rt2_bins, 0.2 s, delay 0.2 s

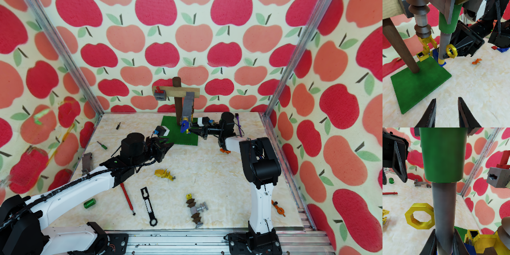R 445 -47 201, 8 100 1, 93 -7 36, 20. L 343 45 220, 69 -62 -37, -70 -71 -10, 29. Camera -59 -56 798, 65 0 -76, 0 -100 0

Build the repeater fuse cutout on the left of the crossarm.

0 128 128 128 127 128 128 255 128 128 128 128 128 128 179
